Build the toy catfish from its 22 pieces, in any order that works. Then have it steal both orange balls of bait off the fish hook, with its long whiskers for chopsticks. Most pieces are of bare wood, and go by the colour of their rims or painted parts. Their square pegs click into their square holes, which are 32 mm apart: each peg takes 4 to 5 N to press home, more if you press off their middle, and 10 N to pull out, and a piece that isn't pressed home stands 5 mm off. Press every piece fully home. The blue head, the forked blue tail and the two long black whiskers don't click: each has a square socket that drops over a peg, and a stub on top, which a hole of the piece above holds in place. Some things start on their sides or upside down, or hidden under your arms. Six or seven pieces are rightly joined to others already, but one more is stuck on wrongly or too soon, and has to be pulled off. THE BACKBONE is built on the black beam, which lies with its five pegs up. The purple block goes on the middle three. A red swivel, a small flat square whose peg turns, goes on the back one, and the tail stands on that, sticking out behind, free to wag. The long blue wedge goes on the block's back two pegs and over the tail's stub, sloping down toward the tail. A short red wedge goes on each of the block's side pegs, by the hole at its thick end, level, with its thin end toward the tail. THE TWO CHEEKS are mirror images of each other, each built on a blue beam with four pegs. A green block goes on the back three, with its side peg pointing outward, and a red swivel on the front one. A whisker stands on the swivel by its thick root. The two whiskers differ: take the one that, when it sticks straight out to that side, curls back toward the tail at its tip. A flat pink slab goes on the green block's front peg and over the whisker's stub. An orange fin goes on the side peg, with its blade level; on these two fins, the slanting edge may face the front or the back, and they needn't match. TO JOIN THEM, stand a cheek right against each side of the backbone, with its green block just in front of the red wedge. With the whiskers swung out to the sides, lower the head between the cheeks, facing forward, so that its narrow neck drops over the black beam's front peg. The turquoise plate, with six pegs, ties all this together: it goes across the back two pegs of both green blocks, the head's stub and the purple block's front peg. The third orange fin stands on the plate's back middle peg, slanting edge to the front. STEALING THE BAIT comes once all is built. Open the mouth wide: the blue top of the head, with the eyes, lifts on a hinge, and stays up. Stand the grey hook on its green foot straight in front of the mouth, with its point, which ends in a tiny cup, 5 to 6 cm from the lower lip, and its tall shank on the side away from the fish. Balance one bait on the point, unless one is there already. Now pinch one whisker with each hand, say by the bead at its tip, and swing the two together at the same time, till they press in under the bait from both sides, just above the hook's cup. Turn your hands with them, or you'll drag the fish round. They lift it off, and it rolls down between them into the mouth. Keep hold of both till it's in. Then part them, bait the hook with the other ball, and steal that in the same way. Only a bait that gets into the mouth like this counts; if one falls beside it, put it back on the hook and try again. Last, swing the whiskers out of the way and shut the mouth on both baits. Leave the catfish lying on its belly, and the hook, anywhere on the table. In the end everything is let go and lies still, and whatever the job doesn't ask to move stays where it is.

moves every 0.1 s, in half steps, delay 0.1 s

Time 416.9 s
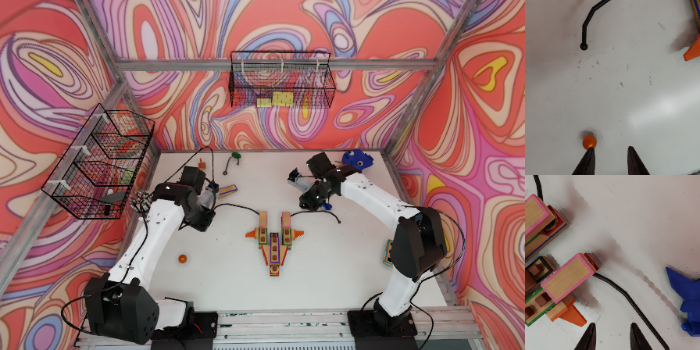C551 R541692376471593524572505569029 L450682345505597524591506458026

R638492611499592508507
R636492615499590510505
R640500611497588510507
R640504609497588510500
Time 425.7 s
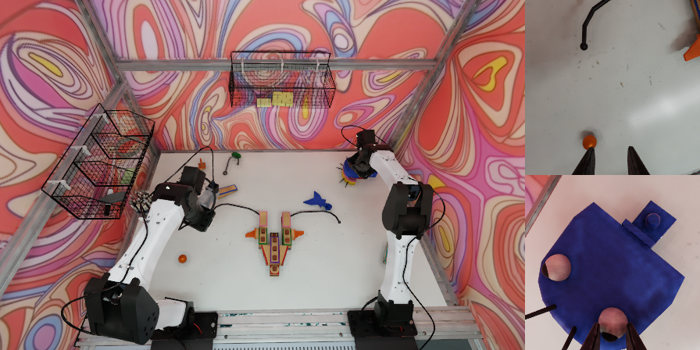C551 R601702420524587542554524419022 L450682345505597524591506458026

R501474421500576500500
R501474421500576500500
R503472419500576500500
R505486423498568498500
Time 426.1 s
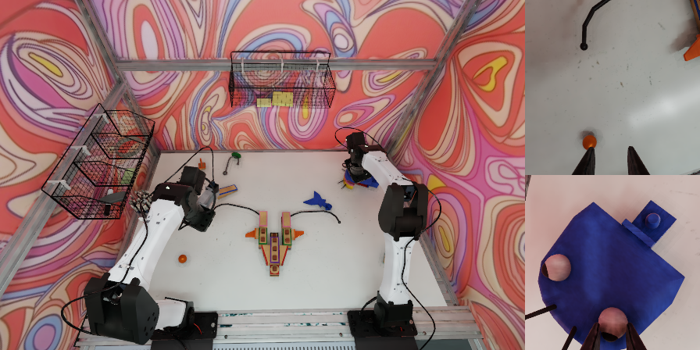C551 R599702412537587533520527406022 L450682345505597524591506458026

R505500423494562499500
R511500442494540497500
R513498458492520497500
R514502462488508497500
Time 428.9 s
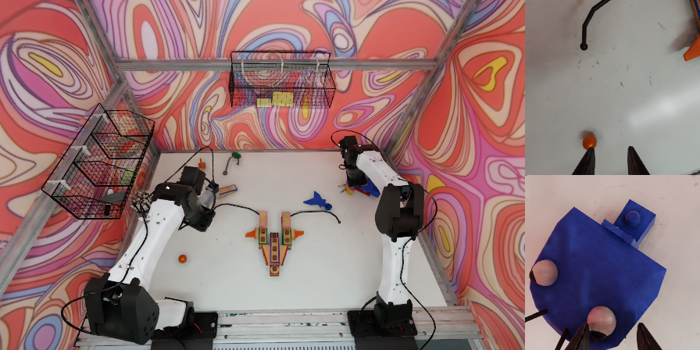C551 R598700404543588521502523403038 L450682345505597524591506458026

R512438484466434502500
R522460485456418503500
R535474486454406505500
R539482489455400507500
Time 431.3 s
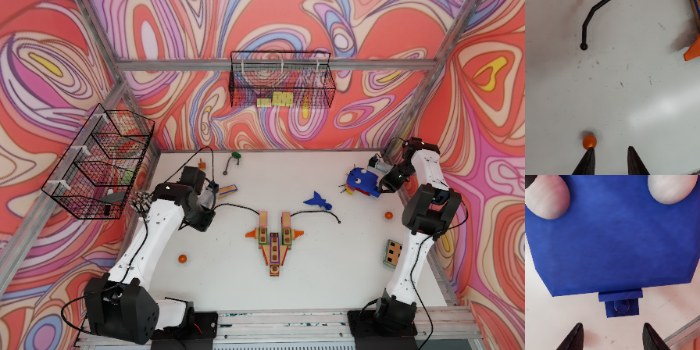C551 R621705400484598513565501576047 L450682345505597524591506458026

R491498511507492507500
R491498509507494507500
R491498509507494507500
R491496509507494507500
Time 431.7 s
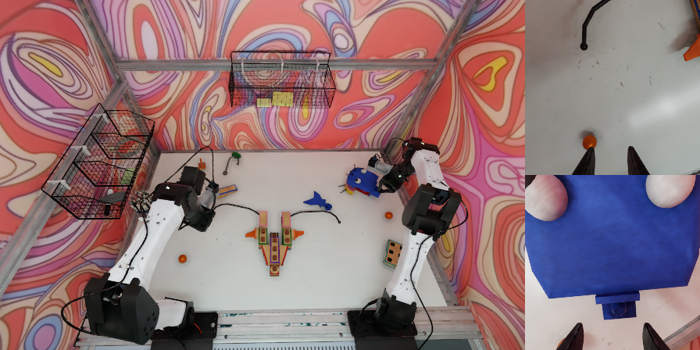C551 R621705400484598514565500576047 L450682345505597524591506458026

R491496509507494505500
R491496507505494505500
R491496507505494505500
R491496507505494505500
R491496507505494505500
R491496507505496505500
R491496507505496505500
R490508517507486505500
R489518527509478505500
R489516527509480505500
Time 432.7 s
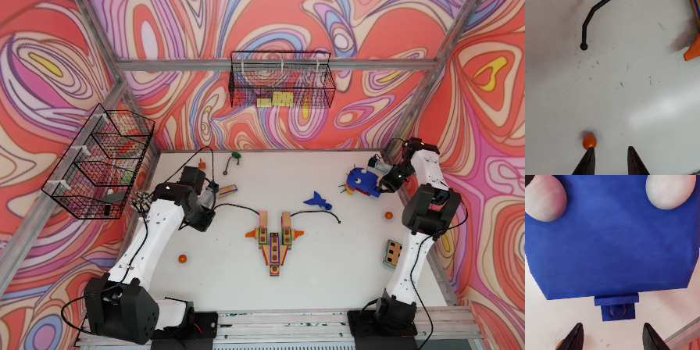C551 R621708401483598513562500578047 L450682345505597524591506458026

R486518522509484505500
R482510516509488507500
R482510514507490507500
R479512512507490507500
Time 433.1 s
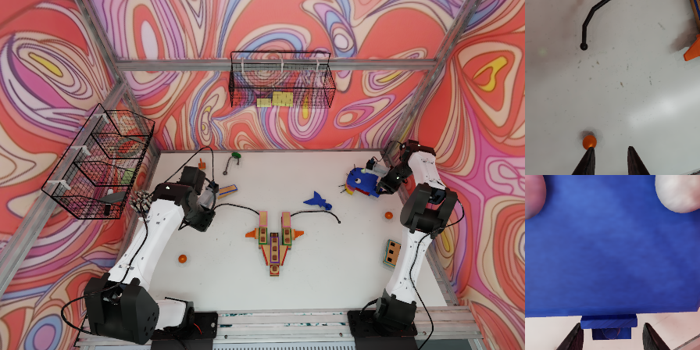C551 R621711402483598513560500580047 L450682345505597524591506458026

R479514512505492507500
R479514511505492507500
R481512512505492507500
R481514510505494507500
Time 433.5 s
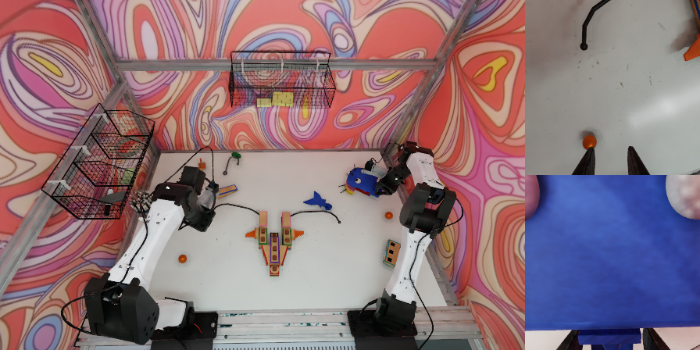C551 R621713402483598513559500581047 L450682345505597524591506458026

R481516510505494507500
R481512510505494507500
R481506512505494507500
R483502512505494507500
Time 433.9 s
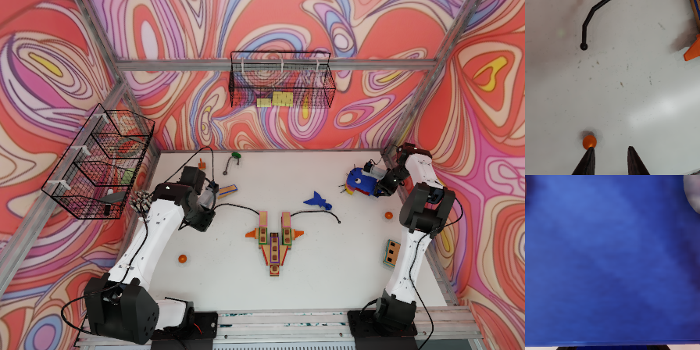C551 R621715402483598513559500581047 L450682345505597524591506458026

R483500510505494507500
R483498510505494507500
R483496510507494505500
R483496510507494505500
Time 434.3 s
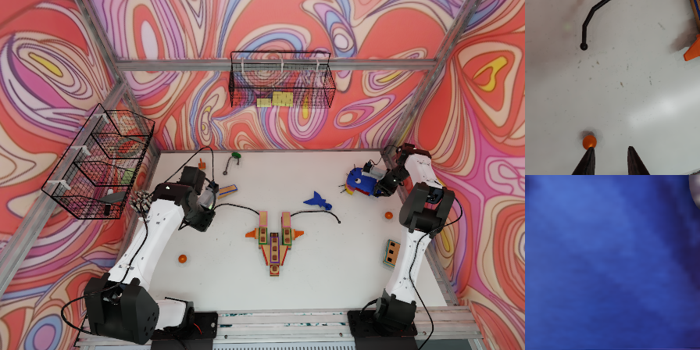C551 R620715402482598512559501581047 L450682345505597524591506458026

R483496510507494507500
R485492510507494507500
R485490510507494505500
R485490510507494505500
R485490510507494505500
R485490510507494505500
R485490510507494505500
R487490508505496505500
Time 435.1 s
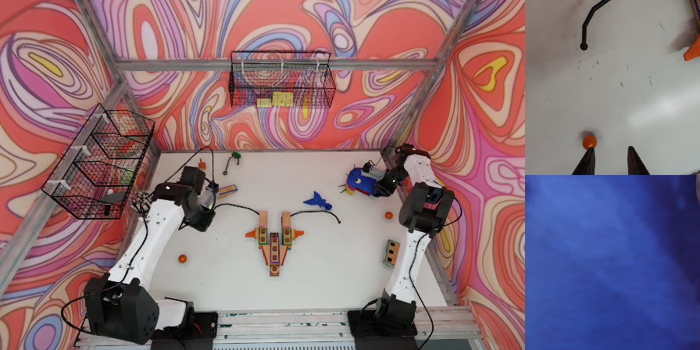C551 R620716403482597513558500581047 L450682345505597524591506458026

R491490505505496505500
R495492505
R498492502
R500492502
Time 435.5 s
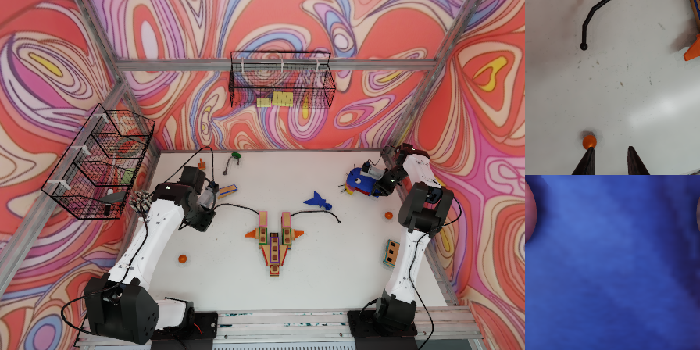C551 R618716403480597513557500582047 L450682345505597524591506458026

R500492502
R500492502
R500492502
R500492502
R500492502
R502492502
R502494502
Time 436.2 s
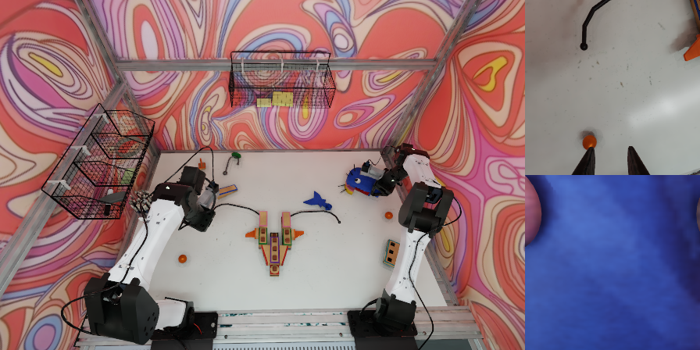C551 R618716403479597514556501583047 L450682345505597524591506458026

R502494502
R502494502
R504494502
R504494502
R504494502
R504494502
R504494502
R504494502
R504494502
R504492502
R504494502
R504494502
R504492502
R504494502
R504494502
R504494502
R504494502
R508470501502502498500
R510446503506502497500
R512436499
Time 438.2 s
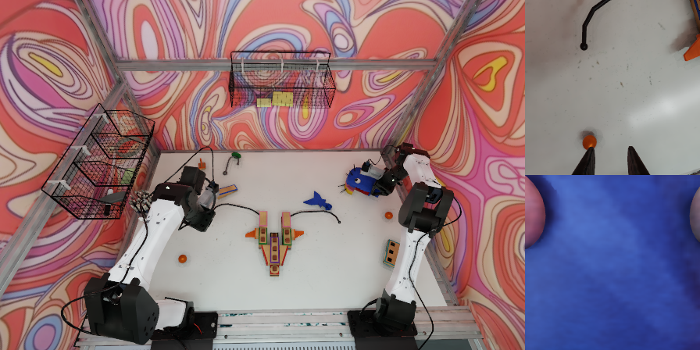C551 R618712405479597516556499583047 L450682345505597524591506458026

R511438489
R508458483498500500500
R508476483
R506492483494502501500
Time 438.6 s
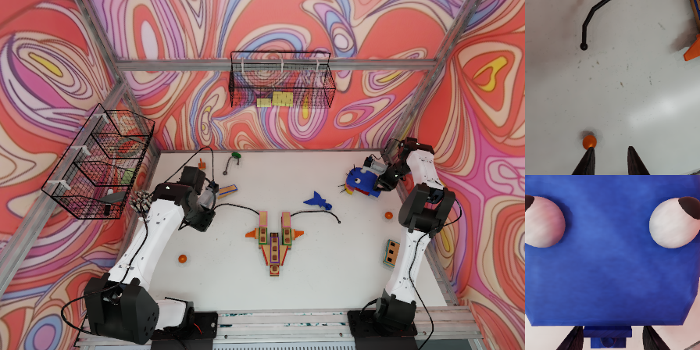C551 R618708404479596516556499583047 L450682345505597524591506458026

R507496487
R507494489
R507494491
R507494493
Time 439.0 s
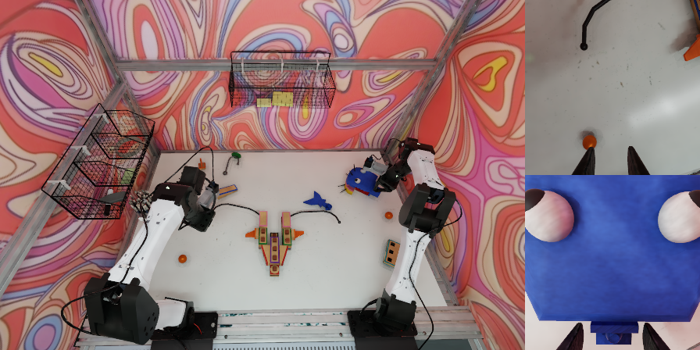C551 R618708403478597514556500583047 L450682345505597524591506458026

R507496495
R507496493
R507494495
R507496493
R507496495
R507496495
R507496495
R507496495
R507496495
R507496495
R507496495
R506496497
R504496498
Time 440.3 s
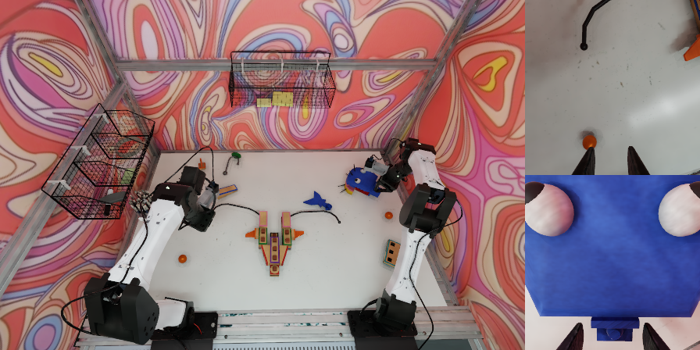C551 R619708403478597514556501583047 L450682345505597524591506458026

R502496498
R502496498
R502496498
R502496498
R502496500
R502496500
R502496498
R502496500
R502496500
R502496500
R502496500
R502496500
R502496500
R502496500
R502496500
R502496500
R502496500
R502496500
R502496500
R502496500
R502496500
R502496500
R502496500
R502496500
R502496500
R502496500
R502496500
R502496500
R502496500
R502496500
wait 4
R500508504504500498500
R499516508506500497500
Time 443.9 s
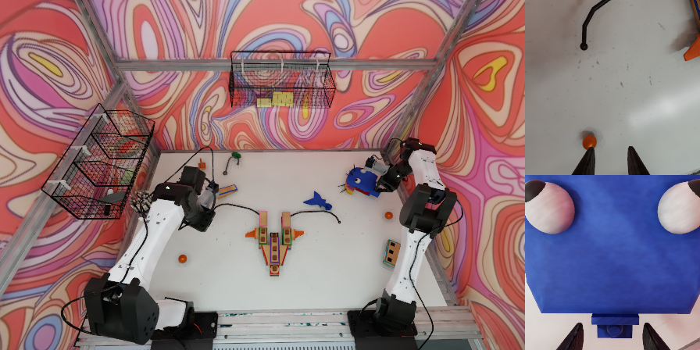C551 R619707402479597514556500583047 L450682345505597524591506458026

R499518508506500497500
R497522512
R497524512
R495526511
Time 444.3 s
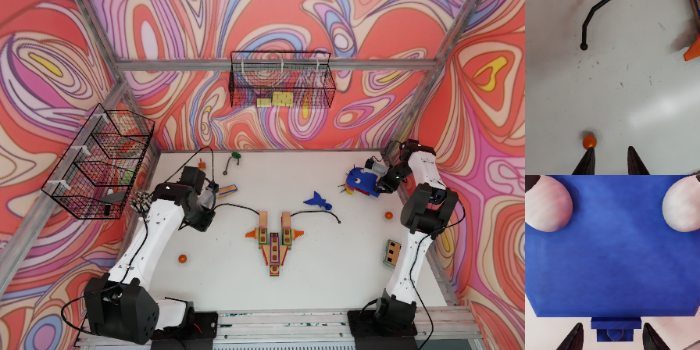C551 R619710402480597515556499583047 L450682345505597524591506458026

R493526509
R495524507500500500500
R495522507
R497516506
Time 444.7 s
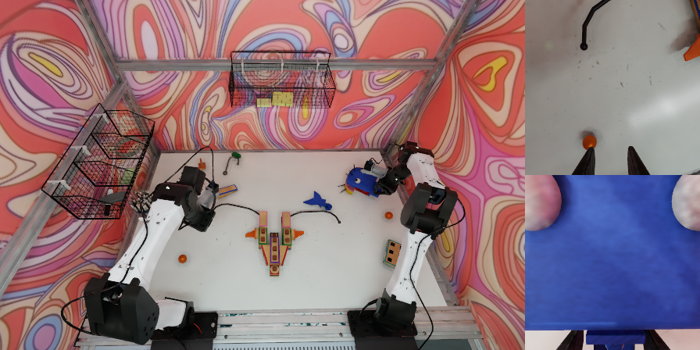C551 R619712403480597516556498583047 L450682345505597524591506458026

R497516506
R495516505
R495516505
R495516505
R496516504
R496516504
R495516505
R495516505
R495516505
R496516504
R496516504
R496516502
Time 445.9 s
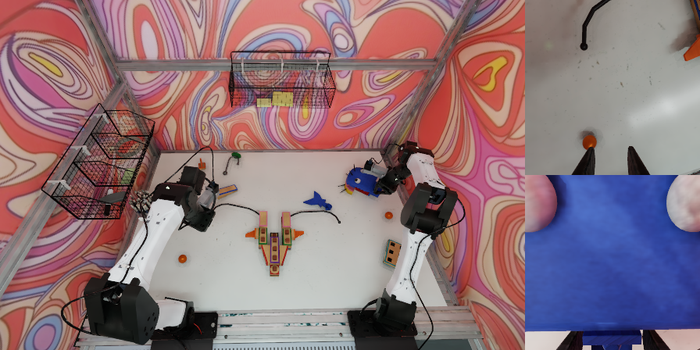C551 R620712403480597516557498582047 L450682345505597524591506458026

R496516502
R494516503
R492516503496498500500
R492516501
R492516503
R490518501
R490518501
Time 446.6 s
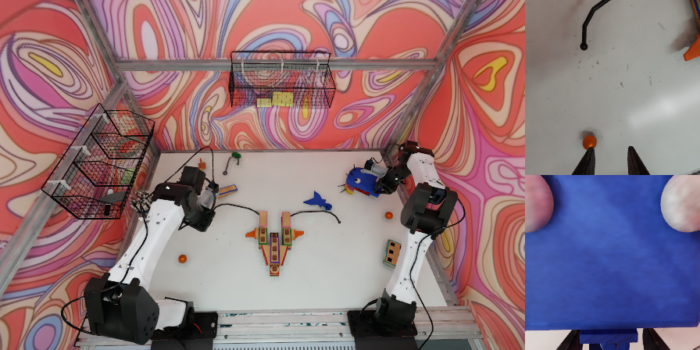C551 R620711404481597517557497582047 L450682345505597524591506458026

R490520499
R490520499
R490520501
R490520501
R490520499
R490520501
R490520501
R490520501
R490520501
R490520501
R490520499
R492522497
R494520497
R498516496
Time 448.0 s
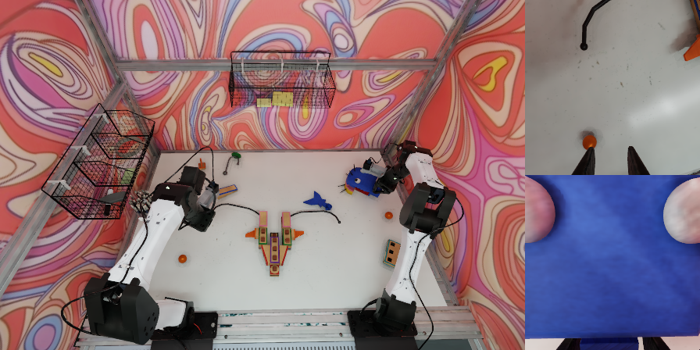C551 R619712404481597516556497583047 L450682345505597524591506458026

R498514496
R498514496
R498514496
R498514496
R498514496
R498516496
R498516496
R498514496
R498514496
R498516496
R502492498498502502500
R506468497500500500500
R507456495
R509454489
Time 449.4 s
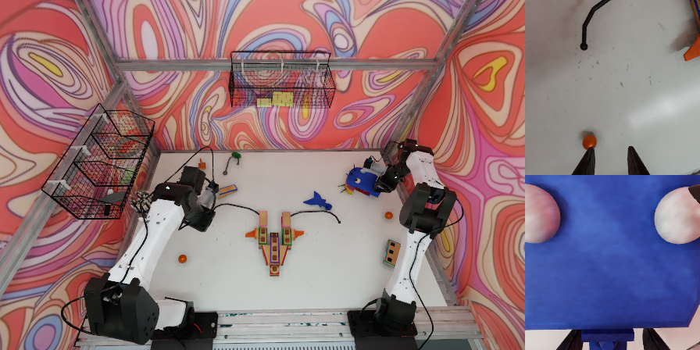C551 R619706405481596518556495583047 L450682345505597524591506458026

R508482483494500503500
R504502481492500503500
R502520482492500503500
R502520486492500503500
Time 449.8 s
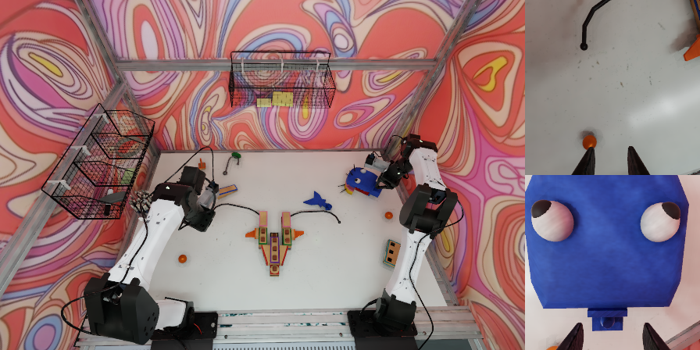C551 R619704404481597517556497583047 L450682345505597524591506458026

R505520487494500503500
R505514493
R505514493
R505514493
R505514493
R505514493
R505514493
R505514493
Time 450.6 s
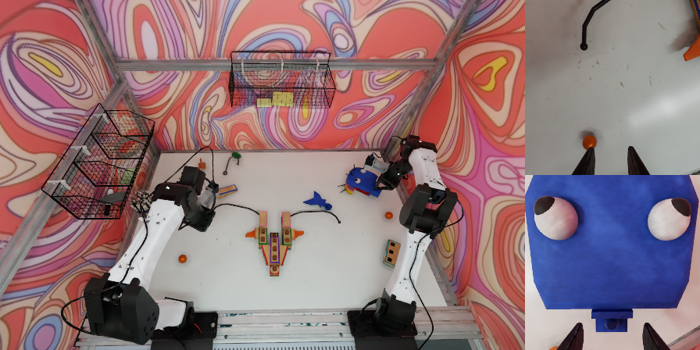C551 R619705403480597516556498583047 L450682345505597524591506458026

R505512493
R506508497
R504506500
R502504502
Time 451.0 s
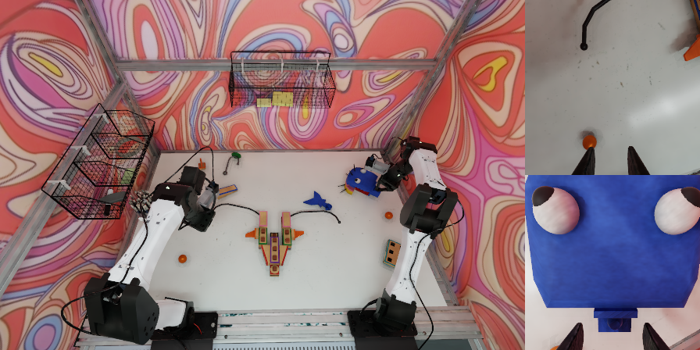C551 R619706402480597515556499583047 L450682345505597524591506458026

R502504502
R502504502
R502504502
R502504502
R502504502
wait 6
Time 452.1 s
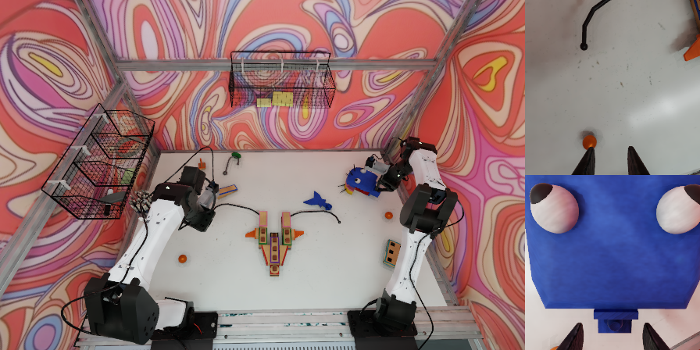C551 R619706402480597514556499583047 L450682345505597524591506458027

hold
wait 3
R498510504
R497520506
R495526505
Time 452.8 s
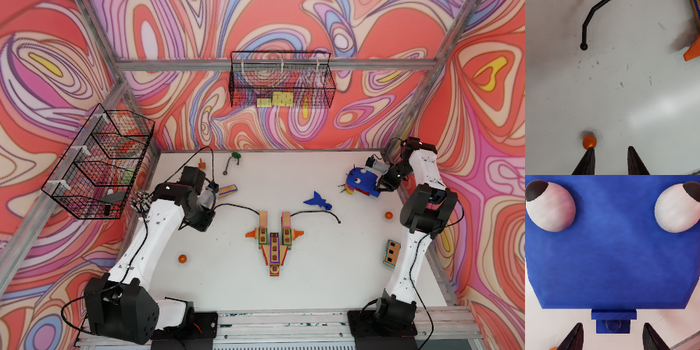C551 R620707403480597516556498583047 L450682345505597524591506458027

R492530503498502504500
R492526501
R490522503
R488522501
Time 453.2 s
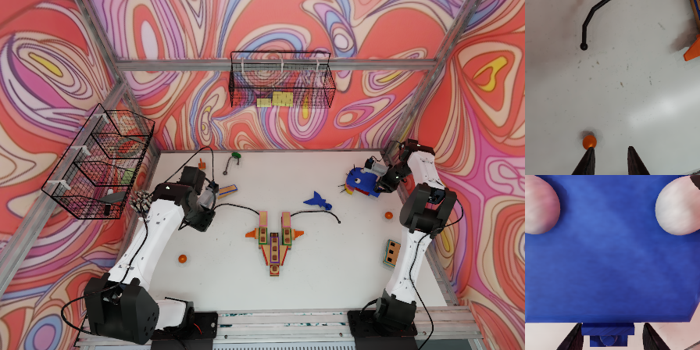C551 R620710404480597516556498583047 L450682345505597524591506458027

R488522501
R488524499
R488518499
R490512499
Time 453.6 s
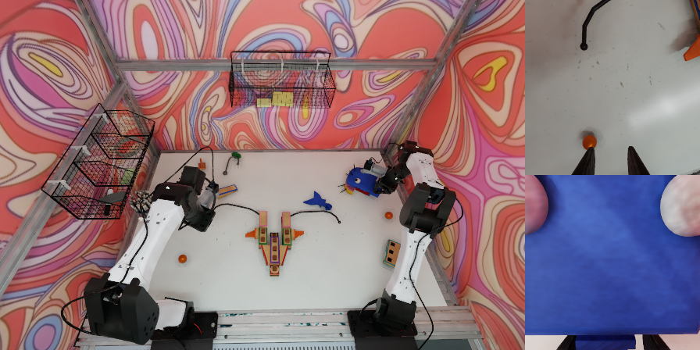C551 R620713404480597516556498583047 L450682345505597524591506458027

R490508499
R490506497
R488506497
R488506497
R488506497
R490506497
R490506497
R490506497
R488506497
R488506497
R492506497
R493504495
R491506495
R491506495
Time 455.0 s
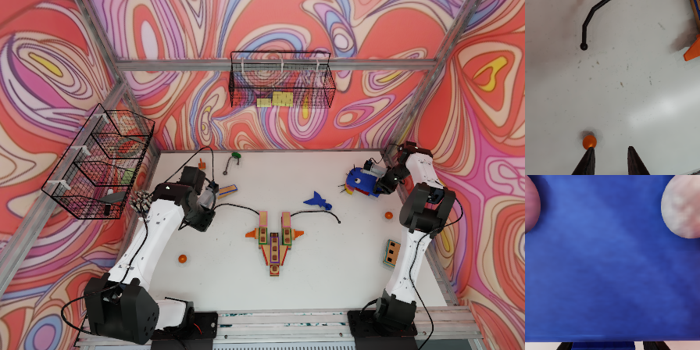C551 R620713404480597516556498583047 L450682345505597524591506458027

R492504497
R494502497
R494502497
R494502497
R494502497
R494502497
R494500499
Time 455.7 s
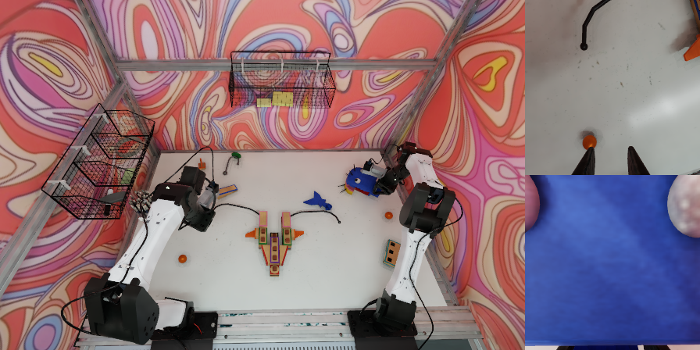C551 R619714404479597515557499582047 L450682345505597524591506458027

R496498500
R496498500
R496498500
R496498500
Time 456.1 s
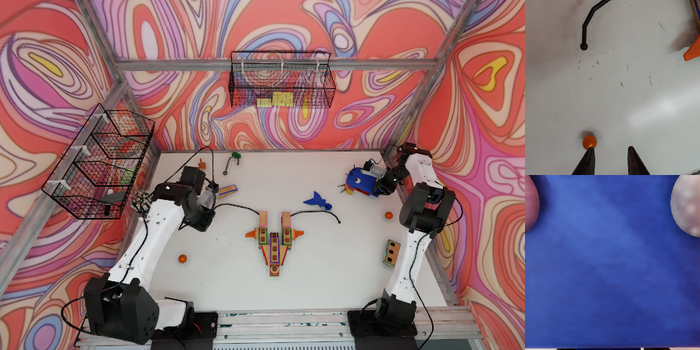C551 R619714404479597515557500582047 L450682345505597524591506458027

R496498500
R496498500
R496498500
R496498500
R496498500
hold
R496498500500498500460
R496498500500498500460
R498498500500498498470
R498498500500498498470
